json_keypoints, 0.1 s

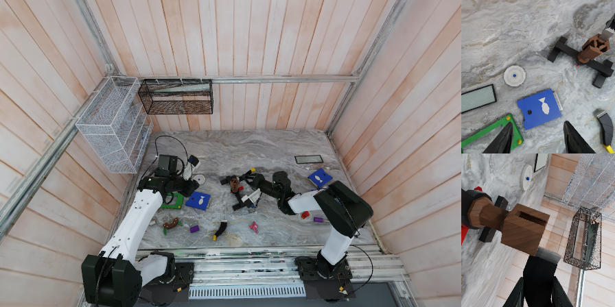R 356 -16 116, 59 78 -21, -12 34 93, 27. L 299 213 178, 50 -35 -80, -58 -82 0, 52. Camera -117 59 880, 63 -1 -78, -2 -100 0
{"right": {"points": [285.2, -109.9, 141.8, 358.5, -24.3, 94.5, 353.0, -8.2, 138.3]}, "left": {"points": [239.6, 254.6, 273.7, 278.3, 183.4, 178.1, 319.9, 242.4, 178.2]}}

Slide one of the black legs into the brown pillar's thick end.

{"right": {"points": [285.7, -110.3, 147.9, 358.9, -21.3, 110.9, 354.4, -11.0, 140.3]}, "left": {"points": [239.7, 254.6, 273.7, 278.5, 183.7, 178.0, 319.7, 242.2, 178.1]}}
